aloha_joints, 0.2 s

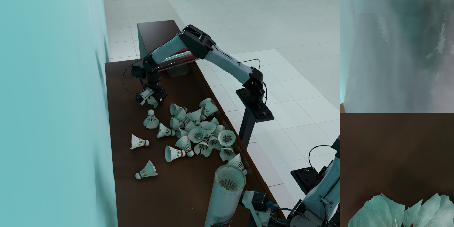R joints -32 153 113 -51 3 -63, 395 -491 26, -5 -2 -100, 51 -86 -1, 74. L joints 30 106 23 70 71 12, 347 249 253, 75 -65 -7, -65 -76 2, 92. Camera 552 524 875, -17 -72 -68, -97 23 0
[0.529, 1.853, 0.405, 1.213, 1.237, 0.202, 1.00, -0.567, 2.679, 1.974, -0.898, 0.046, -1.101, 0.80]

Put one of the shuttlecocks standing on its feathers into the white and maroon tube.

[0.529, 1.853, 0.405, 1.213, 1.237, 0.202, 1.00, -0.553, 2.681, 1.972, -0.897, 0.049, -1.077, 0.80]
